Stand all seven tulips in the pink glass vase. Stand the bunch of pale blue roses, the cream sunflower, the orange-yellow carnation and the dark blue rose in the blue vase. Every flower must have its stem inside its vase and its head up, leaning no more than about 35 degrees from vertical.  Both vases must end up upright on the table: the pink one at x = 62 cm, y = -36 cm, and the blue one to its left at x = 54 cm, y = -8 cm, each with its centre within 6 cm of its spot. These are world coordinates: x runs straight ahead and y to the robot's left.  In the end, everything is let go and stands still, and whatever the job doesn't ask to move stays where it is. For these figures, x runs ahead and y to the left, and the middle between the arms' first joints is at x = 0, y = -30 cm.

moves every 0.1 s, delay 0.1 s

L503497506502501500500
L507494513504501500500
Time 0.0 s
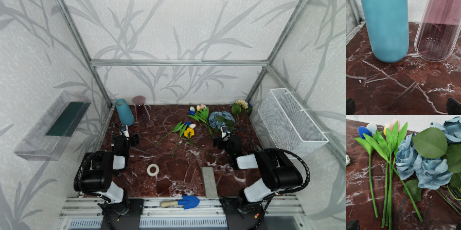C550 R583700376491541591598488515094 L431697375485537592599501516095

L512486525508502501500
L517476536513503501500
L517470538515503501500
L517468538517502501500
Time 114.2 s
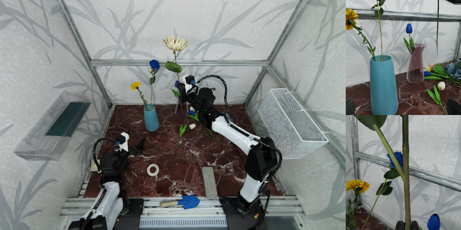C550 R509614401442487581582491557004 L457659352544489589590501456095

R475466487513499507500
R475465487514499507500
R468462486515498508500
R475467485513499507500
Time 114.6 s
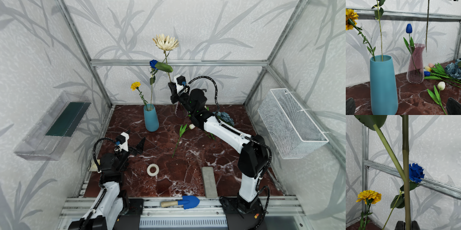C550 R498611398439481577579489560004 L457659352544489589590501456095

R475469485513499507500
R474469486513499507500
R468467486514498508500
R477471486512498507500
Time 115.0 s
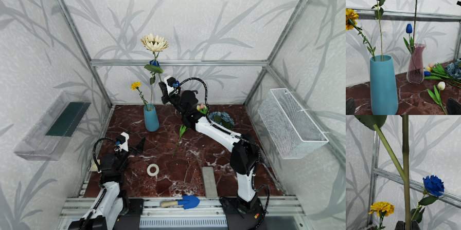C550 R486608396437473573577487562004 L457659352544489589590501456095

R479475486511499507500
R484475488510499507500
R483473488510499507500
R484476488509499506500
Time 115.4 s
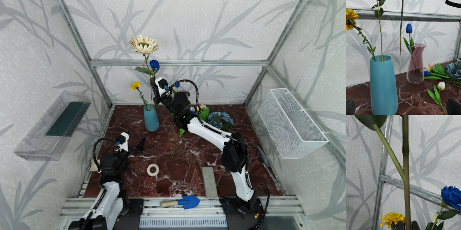C550 R476608394434468568575485565004 L457659352544489589590501456095

R488477488509499506500
R493478490508500506500
R496479491507500506500
R496479490507500505500
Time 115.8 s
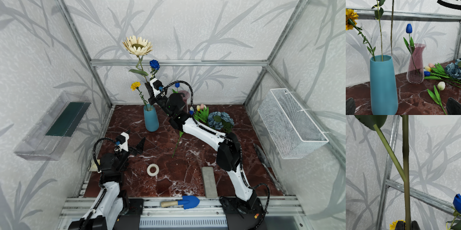C550 R471607393433465566574484566004 L457659352544489589590501456095

R496479489507500505500
R495479489507500505500
R495480490507500505500
R497481491506500505500
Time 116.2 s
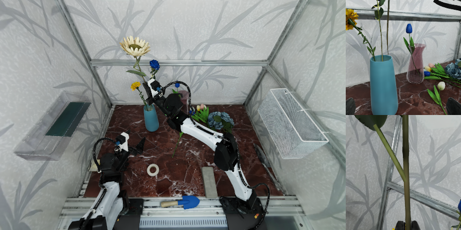C550 R468606392433463564573483566004 L457659352544489589590501456095

R500482491505500505500
R503481491505500505500
R503480491505501505500
R503480491505500505500
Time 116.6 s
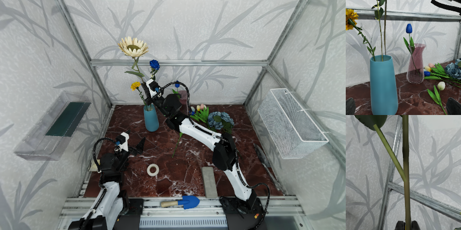C550 R467607392433462564573482566004 L457659352544489589590501456095

R503480491505500505500
R504483493504501504500
R504488495503501503500
R503493498
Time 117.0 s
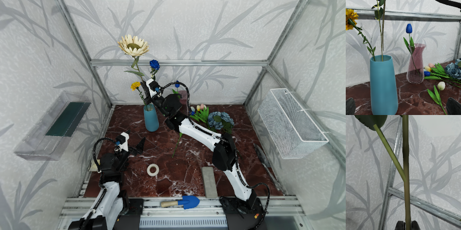C550 R467603390434458562573482566004 L457659352544489589590501456095

R503495499
R503497500
R502497500
R501498500
